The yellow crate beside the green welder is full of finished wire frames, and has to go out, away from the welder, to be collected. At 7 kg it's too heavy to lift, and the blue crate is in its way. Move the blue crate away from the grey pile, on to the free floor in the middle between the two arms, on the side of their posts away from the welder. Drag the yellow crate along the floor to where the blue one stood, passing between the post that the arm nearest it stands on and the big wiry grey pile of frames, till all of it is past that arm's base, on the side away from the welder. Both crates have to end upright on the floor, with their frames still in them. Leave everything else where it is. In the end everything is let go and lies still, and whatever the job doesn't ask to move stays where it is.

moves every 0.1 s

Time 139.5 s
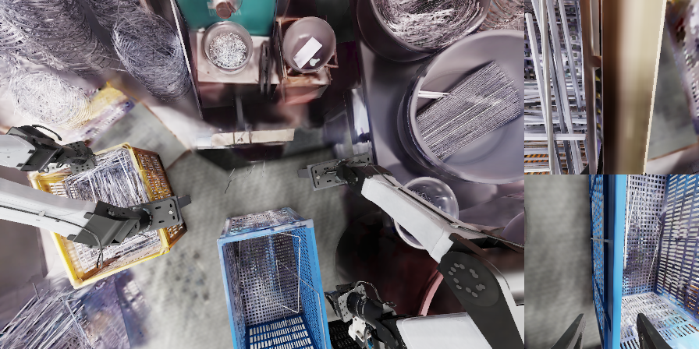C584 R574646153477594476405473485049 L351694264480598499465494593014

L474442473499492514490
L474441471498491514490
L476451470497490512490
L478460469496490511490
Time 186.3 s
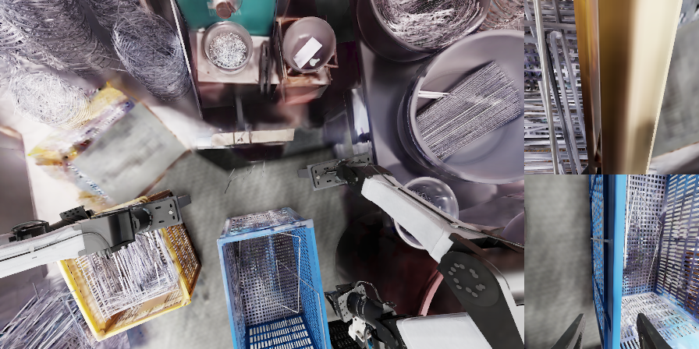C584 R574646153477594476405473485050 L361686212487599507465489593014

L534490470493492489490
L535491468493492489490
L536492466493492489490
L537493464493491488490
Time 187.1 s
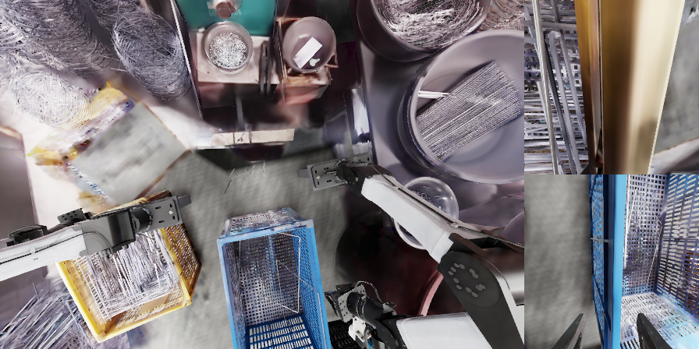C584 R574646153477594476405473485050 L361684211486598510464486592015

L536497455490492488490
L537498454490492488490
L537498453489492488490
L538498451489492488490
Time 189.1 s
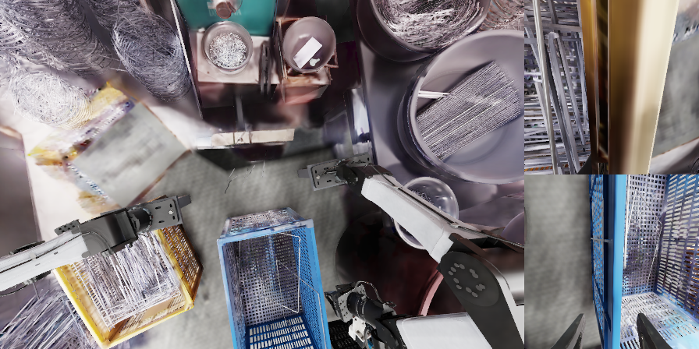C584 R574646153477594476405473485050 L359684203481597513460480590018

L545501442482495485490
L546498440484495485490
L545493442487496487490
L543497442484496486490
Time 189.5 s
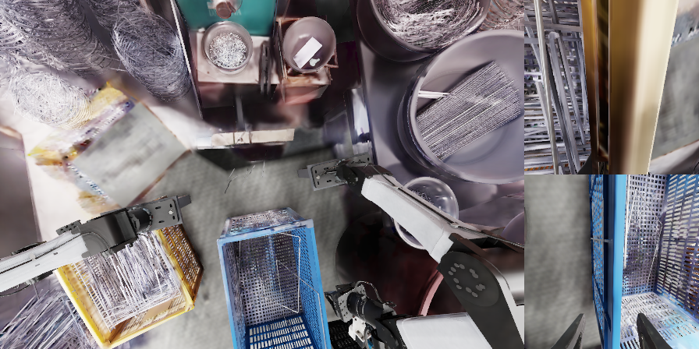C584 R574646153477594476405473485050 L359685202481597512460481590018

L543500440482495486490
L543495441486496487490
L543494440485496487490
L544494433483494487490
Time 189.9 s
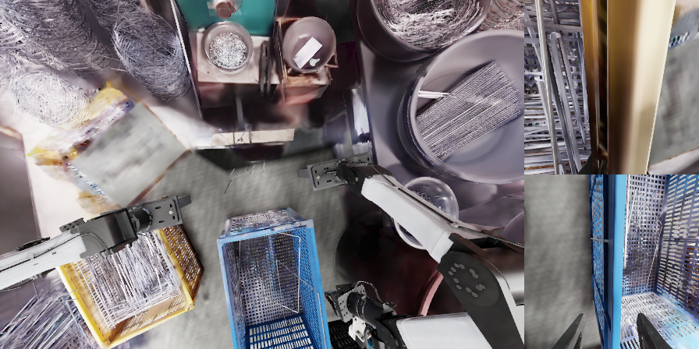C584 R574646153477594476405473485050 L359686202481598512460482590018

L543490438487496488490
L541496440484496486490
L540497444483496486490
L540493441485496487490
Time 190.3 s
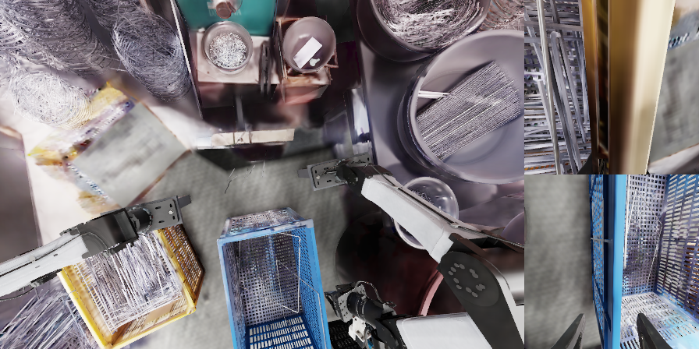C584 R574646153477594476405473485050 L361686199482598512460482590018

L539493440484496487490
L540492433483494488490
L539489438487496489490
L538494439484496488490
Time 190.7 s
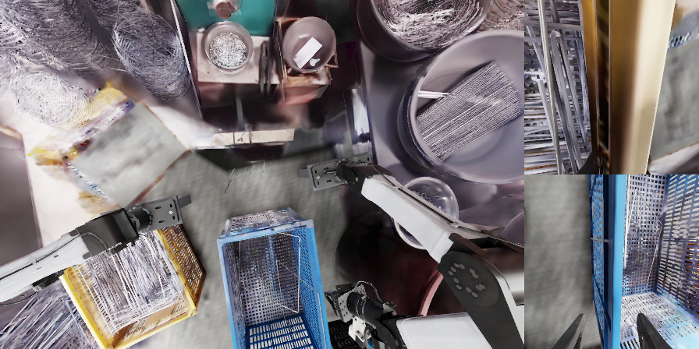C584 R574646153477594476405473485050 L362686197482597513460481590018

L535495443483496488490
L534491440484495489490
L533491439483495489490
L530491438482494489490
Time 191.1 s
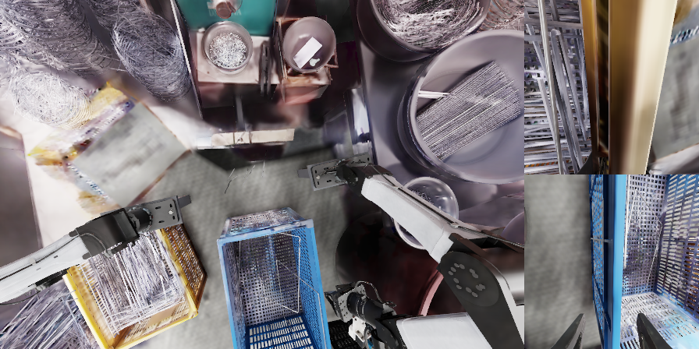C584 R574646153477594476405473485050 L364689197484598511461484591018

L530489432482493490490
L532479427485492491490
L531477432487494492490
L530484435483494490490
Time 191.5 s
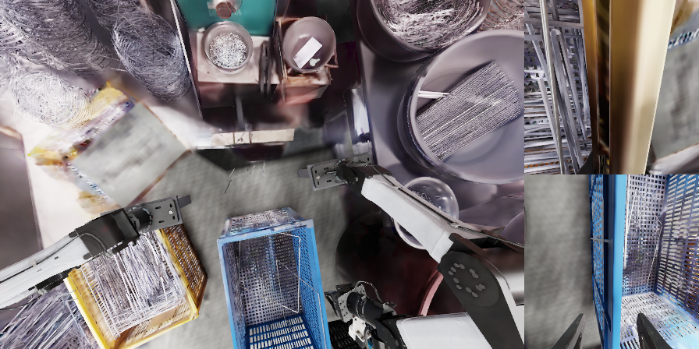C584 R574646153477594476405473485050 L364688194484598512460483590019

L531489436481493489490
L532478434484493491490
L532473437487495492490
L530482440484495491490
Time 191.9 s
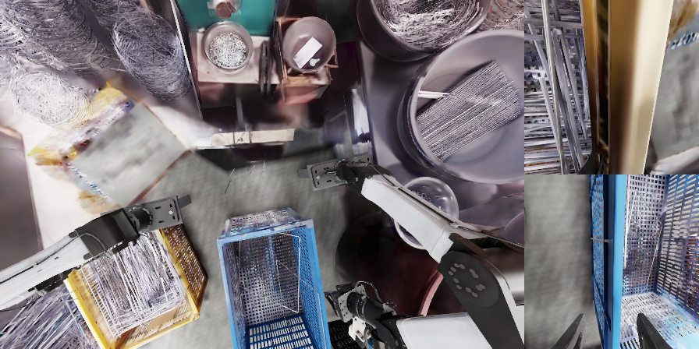C584 R574646153477594476405473485050 L364688193484598511460483590018

L531487436482493490490
L531482437485495491490
L529485437484494491490
L530483430483493492490
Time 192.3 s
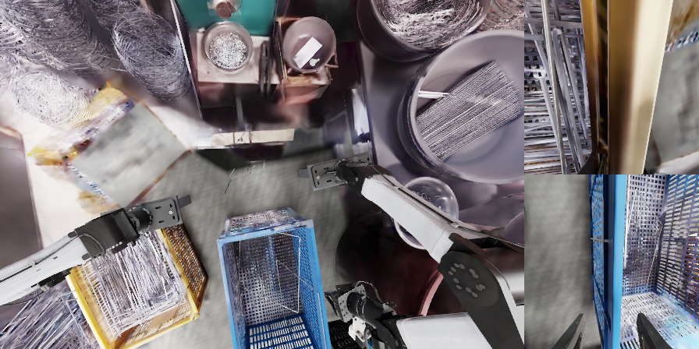C584 R574646153477594476405473485050 L365689193485598511460484590018

L530478434486494493490
L528484435484494492490
L528488432481493491490
L527483435484494492490
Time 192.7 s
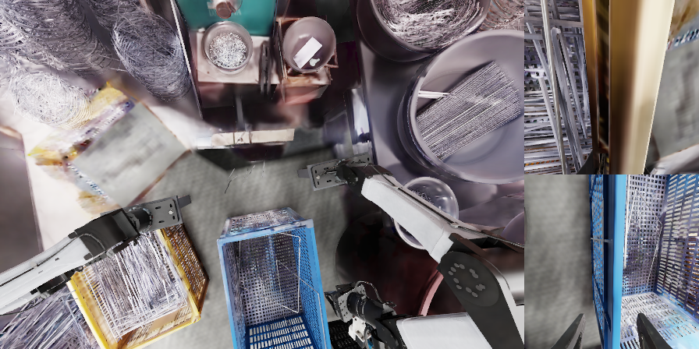C584 R574646153477594476405473485050 L366688191485598512460483590019

L527484432481493492490
L526480435484493493490
L524484435482493492490
L524483429481491492490
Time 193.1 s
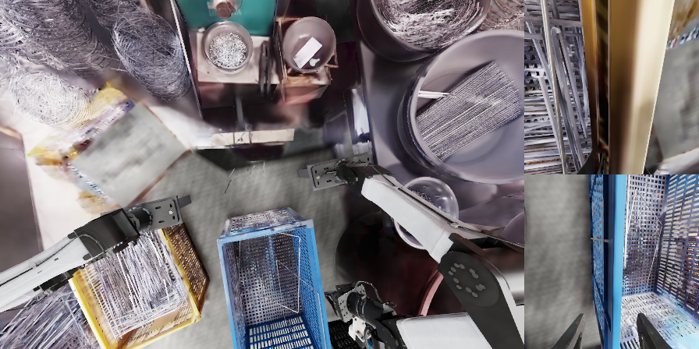C584 R574646153477594476405473485050 L367689191486598512461483590019

L524477433484493493490
L523482433483493493490
L522487434481493493490
L523481427481491493490
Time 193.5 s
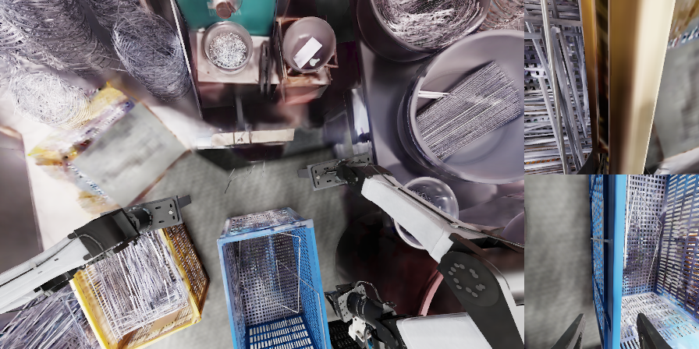C584 R574646153477594476405473485050 L368689190486598512461483590019

L523476430484492494490
L521482433482493493490
L521484430479491493490
L520478433483492494490
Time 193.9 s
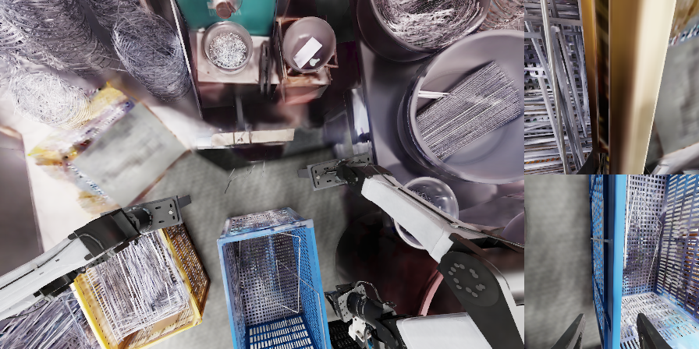C584 R574646153477594476405473485050 L369688189487598514461482590019

L519481433482492494490
L518485432481492494490
L519480425480490494490
L519475428483492495490
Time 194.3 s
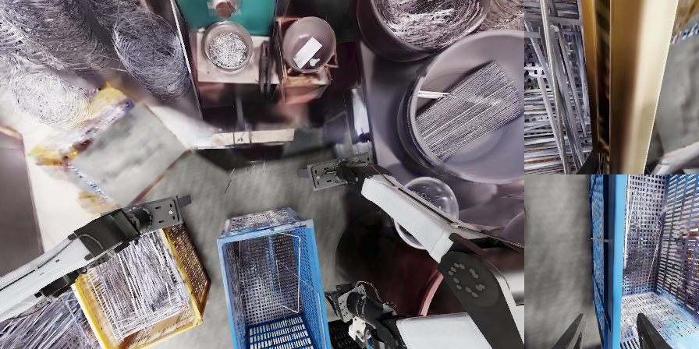C584 R574646153477594476405473485050 L370688189487598514461482590019

L518480431481492494490
L517482428479490494490
L517476431482491495490
L517480431481491495490
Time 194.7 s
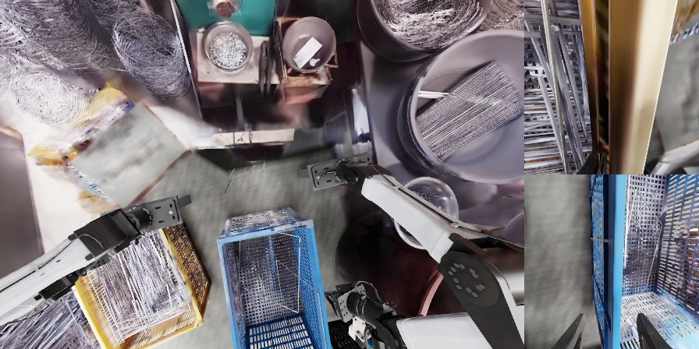C584 R574646153477594476405473485050 L370688188488598514461483591019

L516482428479490495490
L516478430481491495490
L515481432481491495490
L515482429479490495490
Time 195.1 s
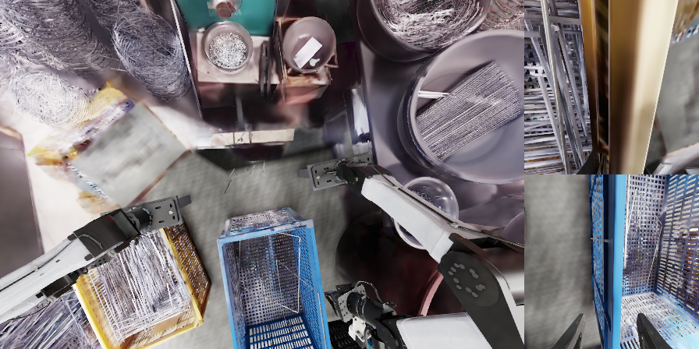C584 R574646153477594476405473485050 L370689188488598513462483591019

L515478431481491496490
L515480431481491495490
L514483430480491495490
L513483431480491495490
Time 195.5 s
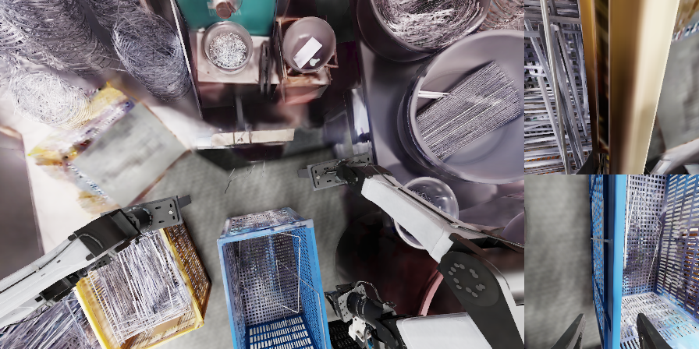C584 R574646153477594476405473485050 L371688187488598515462482591019

L510482431479491496490
L507481431478491498490
L495480433475492501490
L484479434472494505490
L481488443471495504490
L479497452470496503490
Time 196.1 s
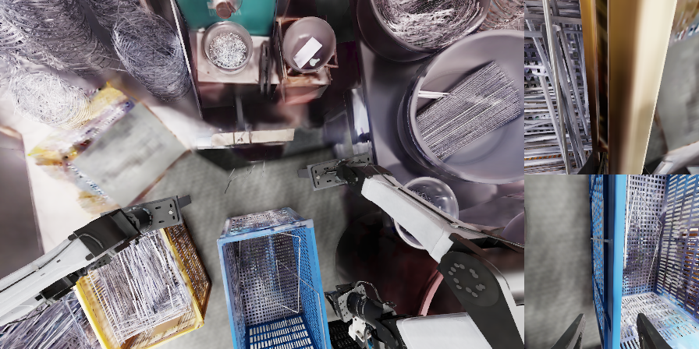C584 R574646153477594476405473485050 L371688187490599511462486591017

L483503461474498502490
L486505467478499502484
L490502469482499501484
L492502472484500501485
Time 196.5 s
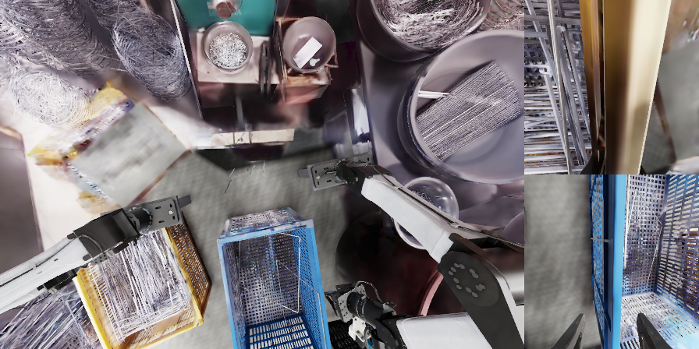C584 R574646153477594476405473485050 L371692188493600504462493592015

L494501476487500501490
L496500480489501501490
L498498484492501501490
L500497486493502501490
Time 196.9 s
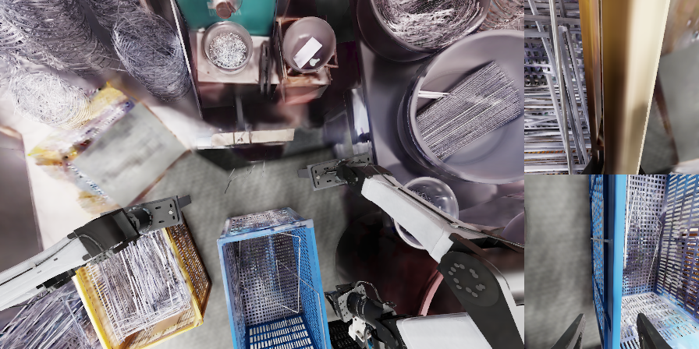C584 R574646153477594476405473485050 L371692188493600502461495592014

L501496489494502500490
L502497492495502500490
L503498494496503499490
L504498496496503499490
